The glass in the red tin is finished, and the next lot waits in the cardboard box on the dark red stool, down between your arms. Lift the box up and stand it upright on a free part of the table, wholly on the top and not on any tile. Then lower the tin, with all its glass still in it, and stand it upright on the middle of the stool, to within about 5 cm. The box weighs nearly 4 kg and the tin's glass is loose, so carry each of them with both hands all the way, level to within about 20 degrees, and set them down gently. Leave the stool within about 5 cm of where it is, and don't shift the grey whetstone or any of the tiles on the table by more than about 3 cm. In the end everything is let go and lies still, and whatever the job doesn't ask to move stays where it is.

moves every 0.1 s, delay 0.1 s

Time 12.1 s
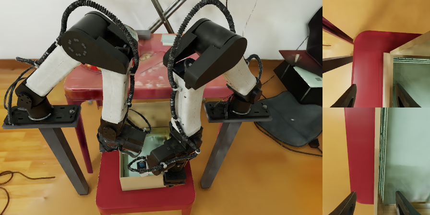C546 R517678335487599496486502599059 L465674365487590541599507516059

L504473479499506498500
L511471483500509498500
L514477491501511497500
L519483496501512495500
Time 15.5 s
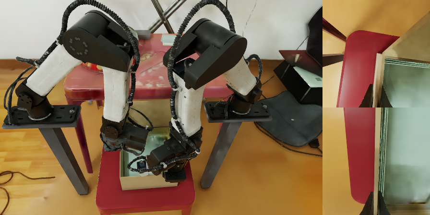C546 R517678335487599496488502599005 L470674367491590542597498524007

L496501489496512507495
L496501489496511507495
L496501489496511507495
L497501489496511507495
L497501489496511507495
L496501489496511507495
L497501489496511507495
L496501489496511507495
L497501489496511507495
L496501489496511507495
L496501489496511507495
L496501489496511507495
L496501489496511507495
L497501489496511507495
L494500491495512507540
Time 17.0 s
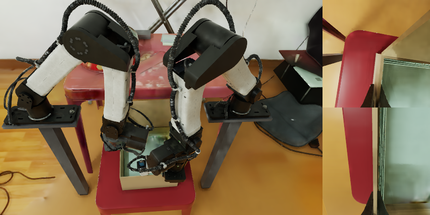C546 R517678335487599496489503599003 L470674367492590543597497524006

L491500492494512506540
L490499489495510505530
L491498487495507503500
L495496484495505501500
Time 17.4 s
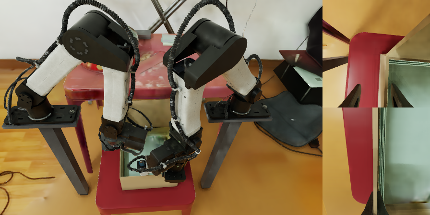C546 R517678335488599496489502599003 L467674367489590542598504518046

L498496482495504501500
L497495485496502501500
L490494492497498504500
L485494498498497505500
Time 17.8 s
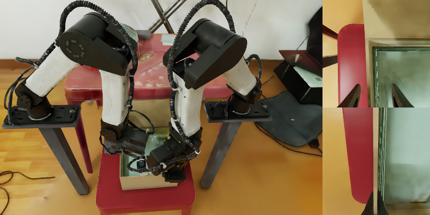C546 R517678335488599496489502599003 L472674363496591540600500510047

L485494499499496506500
L484494500499496506500
L483495500499495506500
L478495501499495507500
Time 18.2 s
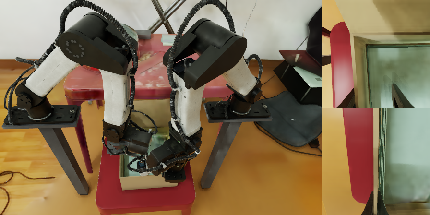C546 R517678335488599496489502599003 L476674362499592540600498508047

L476495502499495507500
L476495501499494507500
L476495502499494507500
L476495502499494507500
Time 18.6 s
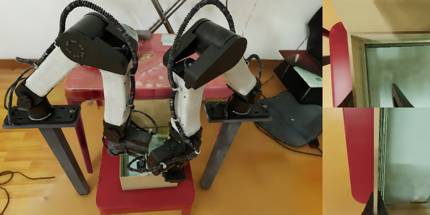C546 R517678335488599496489502599003 L476674362499592540600498507047

L476495502499494507500
L477495502500494507500
L477496503500495507500
L480497503501496506500
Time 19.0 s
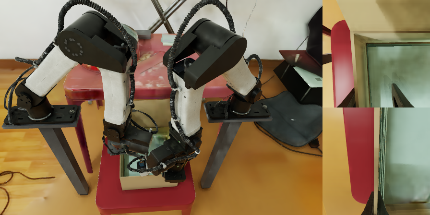C546 R517678335488599496488502599003 L475674361497592538600499509047

L483499503501498505500
L490499502501499503500
L497500500
hold
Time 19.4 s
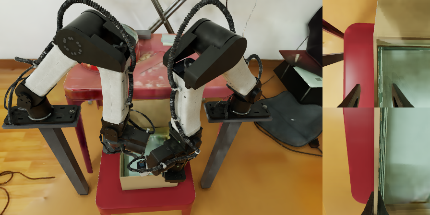C546 R517678335488599496488502599003 L470673362491592539599504512047

hold
hold
R501500500 L501502503500501499460
L500504507500501499460
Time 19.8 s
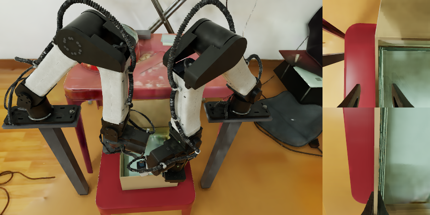C546 R517678335488599496488502599003 L470673362491592539599504513037

L501504506500500499473
L500503505500501500495
L499503504
L499503504
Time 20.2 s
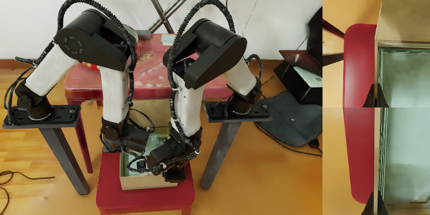C546 R517678335488599496488502599003 L470673363492592538599503514003

R502500502 L499503504
R502500502 L498503504
R504496503501501499498 L497498504
R505492504501502498498 L497494504501502502498
R504483502502505498498 L497484505501505502498
R503474501502507497498 L496475505501507503498
R499462496503513497498 L496463505502512504498
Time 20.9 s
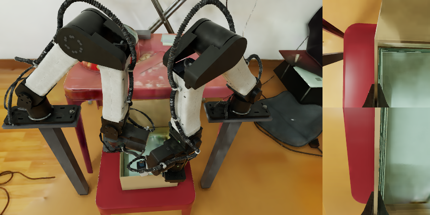C546 R517678336488599497488502599003 L470673362492593536599503514003

R496452490503519497498 L497453507504519504498
R491442484503526497498 L500441510507526505498
R491437482505530496498 L505436512509531504498
R493430483505530495498 L507429513510531504498
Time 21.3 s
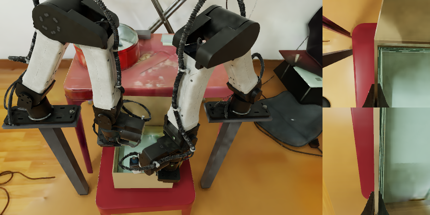C546 R511668330486599497498503600004 L466664361492595531600507504003

R496424485505529495498 L510425514510531503498
R504417495504521494498 L512419516510524502498
R512412503504515494498 L512416518510518500498
R519430508504510494498 L513435517511513500498
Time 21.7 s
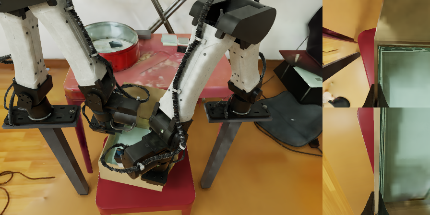C546 R503652322485599500517503599004 L465646361496595531598509485003

R525429516504505494498 L514433520511508499498
R528424520504501494498 L514428521511504499498
R526433517503501495498 L512436519511504500498
R528424521503499495498 L512428521511503499498
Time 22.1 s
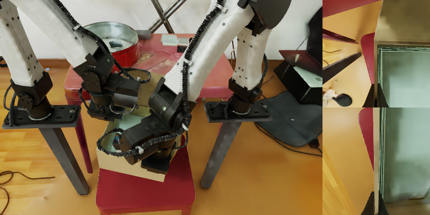C546 R505638325487599501517501599004 L467633363496595531599509486003

R528419524502498496498 L513424522511503499498
R524430521502499496498 L511434520511504499498
R524421524501500497498 L514426525510506498498
R522416526 L517421529510509498498
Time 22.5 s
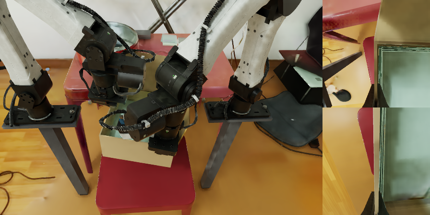C546 R509626329489599501512500599004 L469620366494595531599509491003

R518427522 L515431526510510498498
R517423530 L519428535510511496498
R515422537501503503497 L522428544510512494498
R513432532501503504497 L520436539510513495498
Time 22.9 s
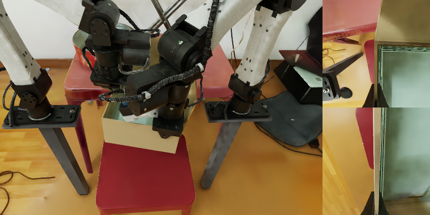C546 R511613334493600500513501599004 L471608371493595529599510490003

R514434537501501505497 L521438544512511493498
R512438540501501505497 L523442546512509492498
R509443535500502507497 L521447542512509492498
R509448527501502507497 L521451537513509492498
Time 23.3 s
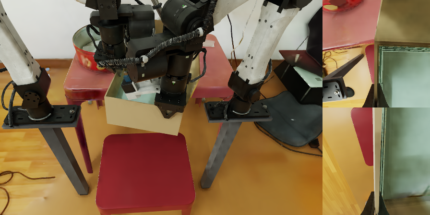C546 R513604343494600499513502599004 L472600381493596528599510490003

R508455520501503507497 L523458529513508491498
R507458514500504508497 L523461525513508492498
R506458514500504508497 L523461525513508492498
R506458515500505509497 L524460526513508492498
